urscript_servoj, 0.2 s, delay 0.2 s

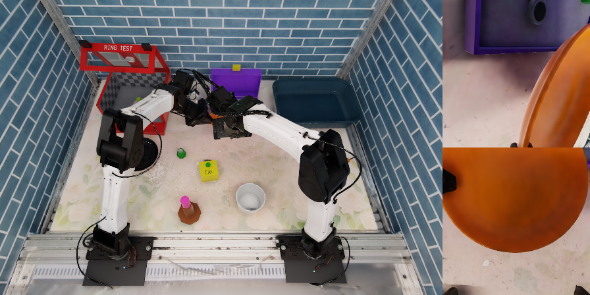R joints 41 111 94 -53 16 33, 372 -53 127, 42 0 -91, 7 -100 3, 78. L joints -20 132 108 -41 36 -39, 458 23 75, 9 -67 -74, 13 -73 67, 4. Camera -118 -8 833, 51 -1 -86, -1 -100 1
servoj([0.7115, 1.9322, 1.6467, -0.9328, 0.2815, 0.5708]) # right
rq_move(41) # right
servoj([-0.3528, 2.2973, 1.8766, -0.7230, 0.6303, -0.6804]) # left
rq_move(244) # left

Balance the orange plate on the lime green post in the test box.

servoj([0.7837, 2.0235, 1.7545, -1.1500, 0.1438, 0.6358]) # right
rq_move(6) # right
servoj([-0.3103, 2.1896, 1.8355, -0.6439, 0.5009, -0.9005]) # left
rq_move(255) # left
